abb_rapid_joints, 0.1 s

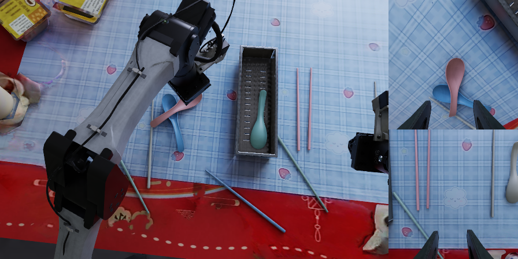R joints -19 89 68 -44 -8 -18, 352 -322 123, 42 1 -91, 2 -100 0, 37. L joints -21 136 130 -77 0 23, 457 54 97, 12 -6 -99, -69 -72 -4, 53. Camera 153 -3 754, 30 4 -95, 11 -99 -1
T_ROB_R: MoveAbsJ [-18.6,89.3,67.5,-44.5,-8.4,-17.7], vmax, fine, tool0;
T_ROB_R: g_MoveTo 37.3;
T_ROB_L: MoveAbsJ [-20.8,135.5,130.5,-77.4,0.4,23.0], vmax, fine, tool0;
T_ROB_L: g_MoveTo 53.1;

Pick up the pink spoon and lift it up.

T_ROB_R: MoveAbsJ [-18.5,89.2,66.6,-44.4,-7.7,-17.2], vmax, fine, tool0;
T_ROB_R: g_MoveTo 38.3;
T_ROB_L: MoveAbsJ [-21.9,140.8,136.1,-79.1,-1.5,25.1], vmax, fine, tool0;
T_ROB_L: g_MoveTo 51.8;
